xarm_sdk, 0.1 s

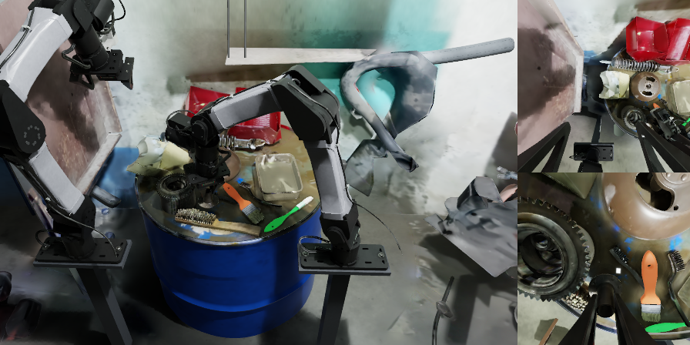R 171 30 66, 16 11 -98, 46 -89 -2, 24. L 273 257 319, 46 0 -89, 1 -100 0, 92. Camera -614 -133 790, 77 3 -64, 3 -100 0
right.set_servo_cartesian([170.8, 30.0, 66.3, -178.8, -11.1, 27.4])
right.set_gripper_position(218)
left.set_servo_cartesian([272.9, 257.2, 318.9, -180.0, -27.5, 0.5])
left.set_gripper_position(850)

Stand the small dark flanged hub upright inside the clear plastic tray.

right.set_servo_cartesian([174.1, 26.6, 96.4, -179.1, -10.4, 27.9])
right.set_gripper_position(120)
left.set_servo_cartesian([272.9, 257.2, 319.0, -180.0, -27.6, 0.4])
